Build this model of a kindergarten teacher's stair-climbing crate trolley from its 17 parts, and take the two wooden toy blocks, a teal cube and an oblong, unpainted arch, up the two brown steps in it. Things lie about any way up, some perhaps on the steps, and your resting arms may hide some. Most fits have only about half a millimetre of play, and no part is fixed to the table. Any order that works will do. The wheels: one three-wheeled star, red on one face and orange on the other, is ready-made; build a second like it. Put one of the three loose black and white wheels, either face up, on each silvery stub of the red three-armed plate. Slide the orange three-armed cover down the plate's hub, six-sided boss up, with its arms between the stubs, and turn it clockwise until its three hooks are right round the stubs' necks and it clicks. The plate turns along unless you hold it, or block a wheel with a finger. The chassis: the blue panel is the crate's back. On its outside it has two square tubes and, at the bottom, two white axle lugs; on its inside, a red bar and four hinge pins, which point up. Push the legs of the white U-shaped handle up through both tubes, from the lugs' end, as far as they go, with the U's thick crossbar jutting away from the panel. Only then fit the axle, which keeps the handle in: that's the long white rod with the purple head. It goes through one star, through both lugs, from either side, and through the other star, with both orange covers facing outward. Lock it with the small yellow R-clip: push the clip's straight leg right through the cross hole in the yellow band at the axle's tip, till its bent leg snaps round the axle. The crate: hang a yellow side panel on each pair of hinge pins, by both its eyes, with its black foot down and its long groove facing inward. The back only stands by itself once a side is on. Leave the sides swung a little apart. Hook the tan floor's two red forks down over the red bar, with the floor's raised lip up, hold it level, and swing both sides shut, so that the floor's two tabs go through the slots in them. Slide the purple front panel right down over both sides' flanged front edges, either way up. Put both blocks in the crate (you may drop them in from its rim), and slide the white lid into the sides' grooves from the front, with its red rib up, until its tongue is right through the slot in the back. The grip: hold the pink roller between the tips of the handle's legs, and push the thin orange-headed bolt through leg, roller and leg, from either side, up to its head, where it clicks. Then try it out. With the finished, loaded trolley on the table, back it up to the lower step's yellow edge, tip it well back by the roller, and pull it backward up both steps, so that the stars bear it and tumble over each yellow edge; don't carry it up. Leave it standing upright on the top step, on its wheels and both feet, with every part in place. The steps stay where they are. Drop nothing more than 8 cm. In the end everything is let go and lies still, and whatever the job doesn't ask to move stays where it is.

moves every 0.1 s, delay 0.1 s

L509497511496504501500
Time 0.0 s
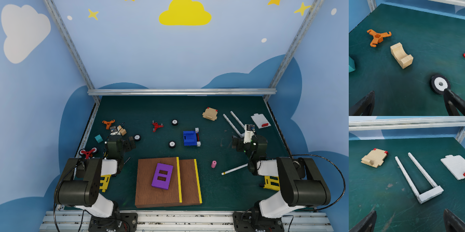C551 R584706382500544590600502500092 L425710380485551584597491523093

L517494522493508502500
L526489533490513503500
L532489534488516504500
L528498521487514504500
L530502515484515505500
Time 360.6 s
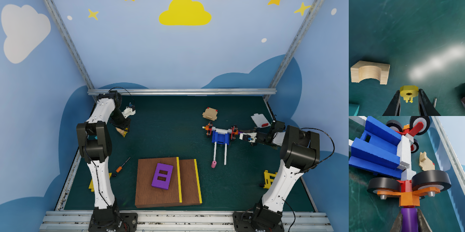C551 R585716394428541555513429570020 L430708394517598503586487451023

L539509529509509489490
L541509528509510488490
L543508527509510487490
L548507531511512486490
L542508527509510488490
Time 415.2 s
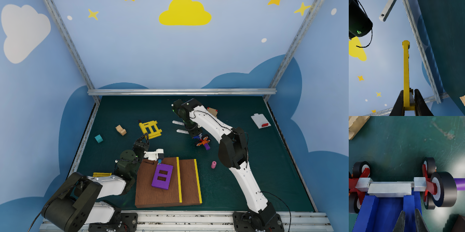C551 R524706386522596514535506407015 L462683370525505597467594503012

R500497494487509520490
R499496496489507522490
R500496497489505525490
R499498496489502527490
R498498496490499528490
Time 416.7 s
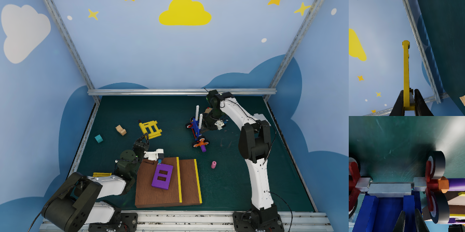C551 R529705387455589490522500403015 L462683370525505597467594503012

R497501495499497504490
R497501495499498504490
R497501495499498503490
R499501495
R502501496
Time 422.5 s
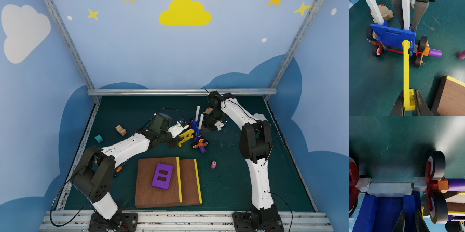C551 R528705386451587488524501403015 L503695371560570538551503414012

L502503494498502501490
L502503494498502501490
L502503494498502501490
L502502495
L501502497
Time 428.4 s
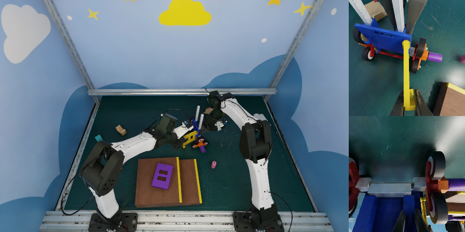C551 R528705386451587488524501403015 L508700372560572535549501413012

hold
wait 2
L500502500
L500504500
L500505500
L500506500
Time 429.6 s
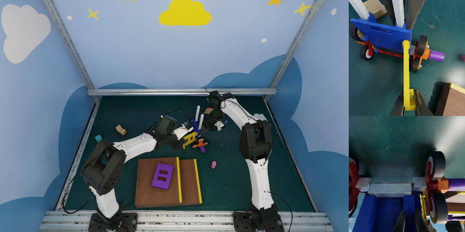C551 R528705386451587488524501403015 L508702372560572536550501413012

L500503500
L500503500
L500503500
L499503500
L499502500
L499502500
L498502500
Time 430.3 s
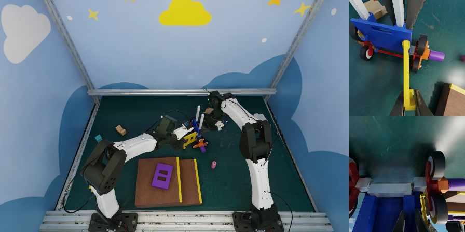C551 R529705386451587488524500403015 L509702372561571535549501413012

L498502500
L498502499
L499502499
L499502499499499501521
L499502500499499501521
L499502499499499501517
L499498500
L499496500
L499496500
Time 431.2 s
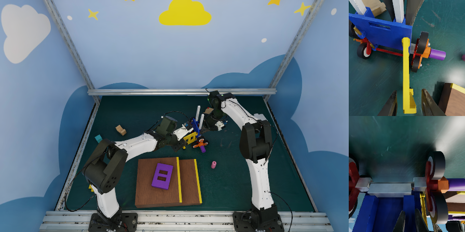C551 R529705386451587488524500403015 L509704372560572535549501413032

L498493499
L497490498501500499500
L494486497
L492482496
L489476495503500498500
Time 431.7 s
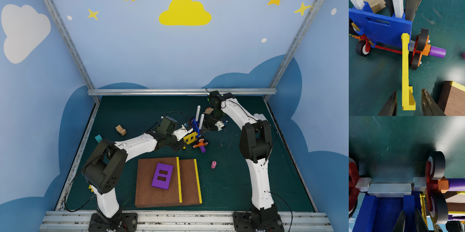C551 R529705386451587488524500403015 L507704371559573534550500413032

L488474494503501498500
L491479494502501498500
L495485496
L498491496
L499494497
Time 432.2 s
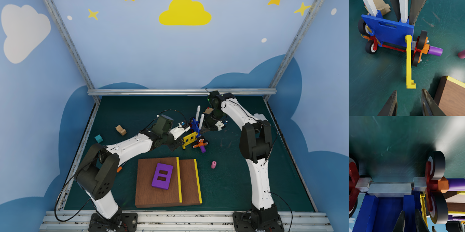C551 R529705386451587488524500403015 L504699370559572536551501414032

L500493498501502499500
L500492498502502498500
L500491498502502498500
L501492499502502498500
L502494501
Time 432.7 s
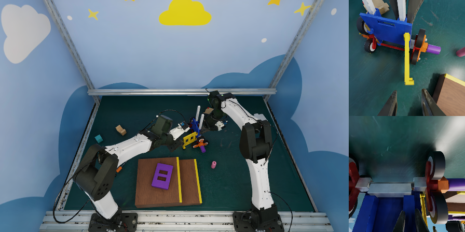C551 R529705386451587488524500403015 L504698369560572535550501413032

L501498501
hold
hold
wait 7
R500500500500500500514
R500500500500500500513
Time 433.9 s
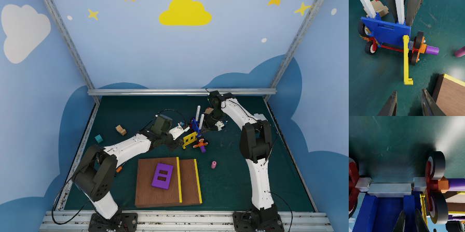C551 R529705386451587488524500403015 L504697369561571535549501413032

R500500500499500501511
R499497499
R498494499
R497493499
R499490499
R501487500501500502500
R503484500
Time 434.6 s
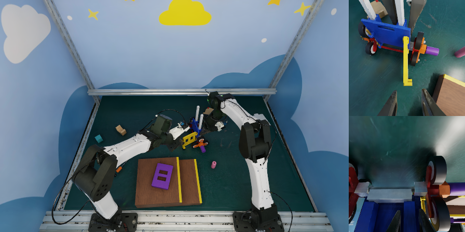C551 R529707387452587488524500403026 L504697369561571535549501413032

R505480502
R508474503
R510470505
R509477503
R506484500
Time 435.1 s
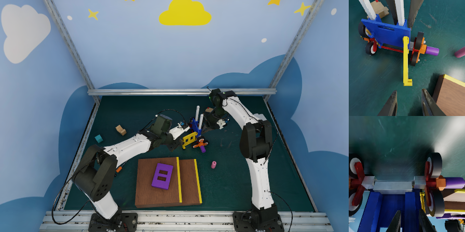C551 R531701388452587489524501403027 L504697369561571535549501413032

R503491497
R501492498
R500492499
R500492500
R500492501
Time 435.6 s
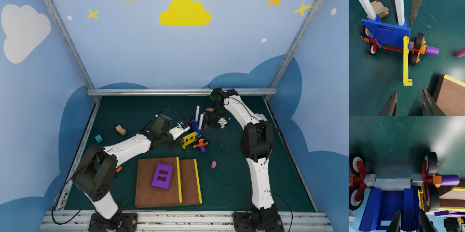C551 R532701387452587488524500403027 L504697369561571535549501413032

R500493501
R501495501
R501497500
R500497500
R500497501
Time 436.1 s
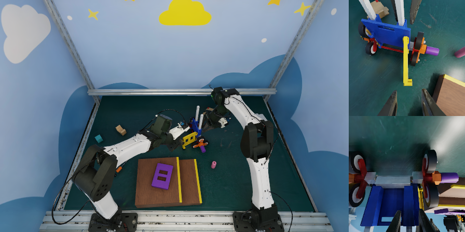C551 R532700387451586488524500403027 L504697369561571535549501413032

R500497500
R500497501
R500497501
R500497501
R500498500
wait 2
L496497499
L492494498
L479486498499498502500
L468478497499496503500
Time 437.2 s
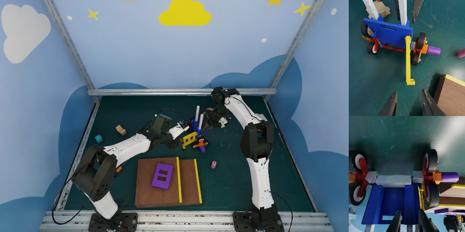C551 R532699388451586488524501403027 L503697370560571536550501414032

L459474497498494504500
L456474497498494505500
L455481497496494507500
L468492493495496507500
L467496491494495507500
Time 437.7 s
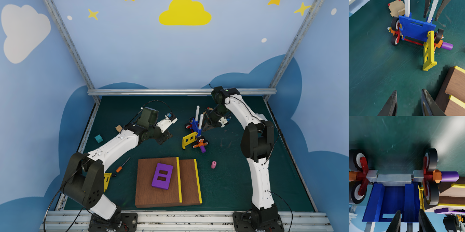C551 R532699388451586489524501403027 L486687375553573543560503420032

L463495491493494508500
L454491494494492509500
L464490495496494507500
L464492491495494507500
L462495488493493508500
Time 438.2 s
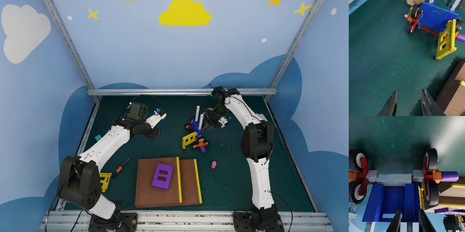C551 R532699388451586489524501403027 L475685376545578543567503425032

L453494489493491509500
L464494489495493508500
L465495485494494507500
L463496483493493508500
L454496482491491508500
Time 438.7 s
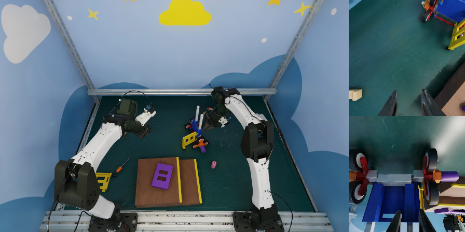C551 R532699388451586489524501403027 L461683377536583544574504433032

L464496484493493507500
L466498480492494507500
L465500476491493507500
L457500474490491507500
L466499477492493506500
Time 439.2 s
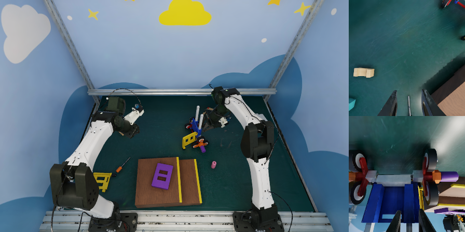C551 R532699387451586488524501403027 L446682375525587542582504442032

L468500474492494506500
L468502471491494506500
L460503468489491507500
L470503472490494506500
L472505469489494505500
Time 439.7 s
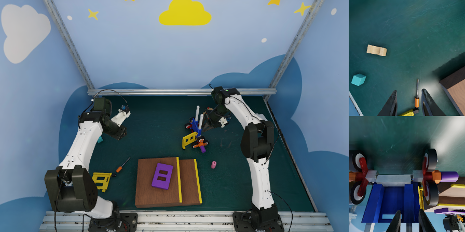C551 R532699387451586488524501403027 L431682370515591538588505453032

L471506466489494505500
L464508462488491505500
L474507466489494504500
L478511463488494503505
L478516458486494503505
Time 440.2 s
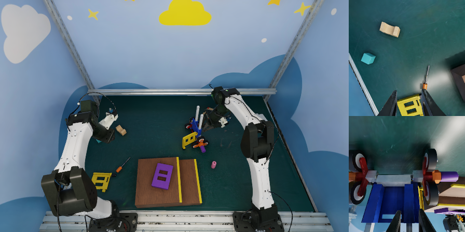C551 R532699387451586488524501403027 L418682364507594533593506463034

L472519453484492503500
L480517459486494502500
L484518458486495501500
L485520455485494501500
L480523448484492501500
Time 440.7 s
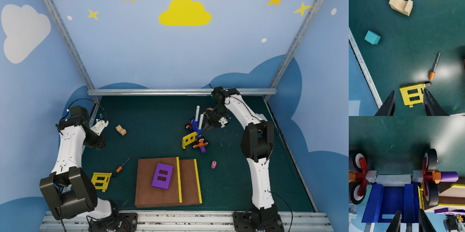C551 R532699387451586488524501403027 L408686356501597526596506473036

L487518457486494500500
L490520456486495500500
L492522454486495499500
L488527447484493499500
L493520457487495499500
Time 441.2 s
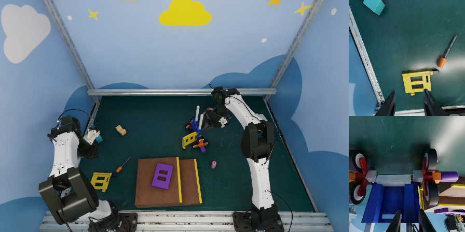C551 R532699387451586488524501403027 L399694343498599514599504485036

L496522460487496499500
L498524461488496498500
L498528457487495497500
L499524462489496498500
L502521470491498498500
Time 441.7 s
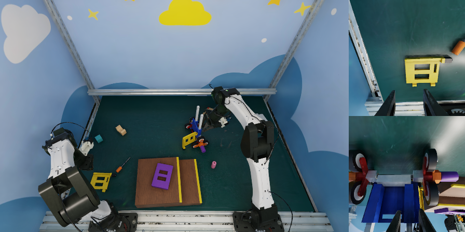C551 R532699387451586489524501403027 L394702333498600504600502494036

L505520476492500498500
L506519478493500498500
L507518479493501498500
L508516480493501498500
L508515481493501498500
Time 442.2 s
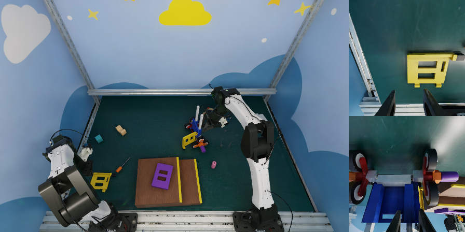C551 R532699387451586489524501403027 L393707330498600503600502496036

L508514481493500497500
L508514480493500497500
L509514480492500497500
L510513481492501497500
L511510482492501496500
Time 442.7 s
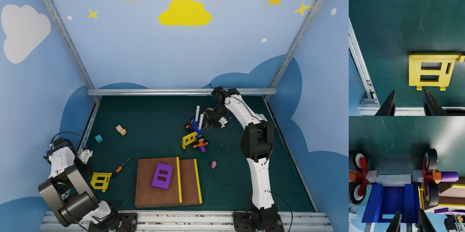C551 R532699387451586489524501403027 L392710329497600503600503497036

L511509482492501496500
L511509482492501496500
L511508482492501496500
L512509482492501496500
L511507484493501496500
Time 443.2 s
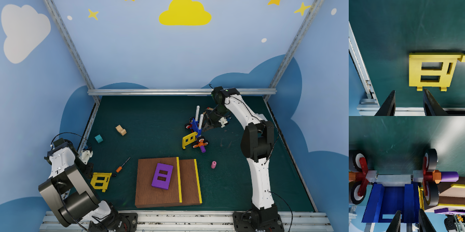C551 R532699387451586489524501403027 L393711327497600501600503496036

L509504487494500497500
L506502492496500498500
L503501496
L502500498
hold
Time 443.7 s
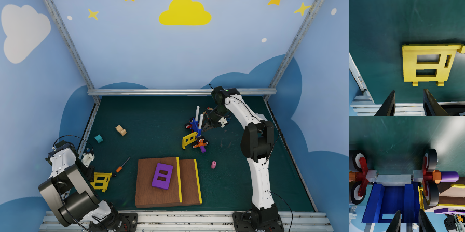C551 R532699387451586489524501403027 L395712324499600496600501496036

hold
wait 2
L500507501
L500513501
L499519501
L497519504
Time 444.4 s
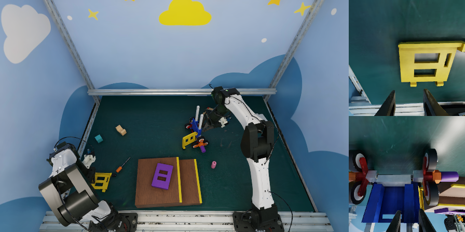C551 R532699387451586489524501403027 L396714323501600494600499496036

L495515506503500502500
L494512508504500502500
L494510507504500502500
L495510507503500502500
L496507506
